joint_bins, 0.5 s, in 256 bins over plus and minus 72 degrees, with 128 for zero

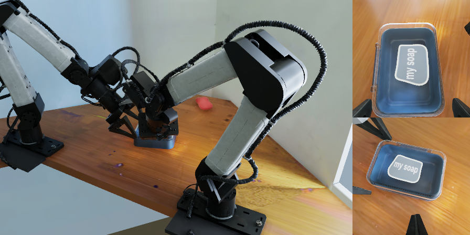R joints 77 66 31 -23 28 37, 134 -68 76, 55 35 -76, 54 -84 1, 0. L joints -51 78 29 0 14 16, 172 33 47, 21 -65 -73, -95 -31 1, 93. Camera -513 -475 571, 76 41 -50, 47 -88 -1

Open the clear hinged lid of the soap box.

128 128 128 128 128 128 0 128 129 129 128 128 128 253
